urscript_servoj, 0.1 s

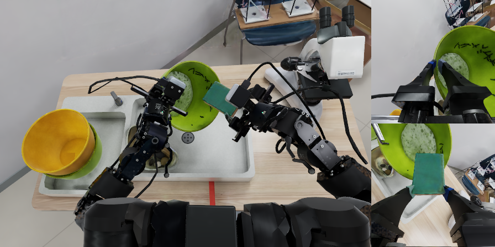R joints 26 45 -30 120 40 12 -51, 329 -59 275, 61 49 -62, 77 -57 29, 55. L joints -22 -35 33 113 3 14 43, 402 130 303, 97 -7 -22, -19 -78 -59, 4. Camera -4 10 864, 43 9 -90, 2 -100 -9
servoj([0.4522, 0.7777, -0.5228, 2.0908, 0.6944, 0.2128, -0.8934]) # right
rq_move(117) # right
servoj([-0.3843, -0.6118, 0.5675, 1.9783, 0.0531, 0.2457, 0.7500]) # left
rq_move(244) # left

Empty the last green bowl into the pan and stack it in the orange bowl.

servoj([0.5150, 0.7345, -0.5503, 2.0725, 0.7176, 0.2188, -0.9570]) # right
rq_move(221) # right
servoj([-0.3838, -0.5901, 0.5863, 1.9853, 0.0987, 0.2690, 0.7464]) # left
rq_move(255) # left
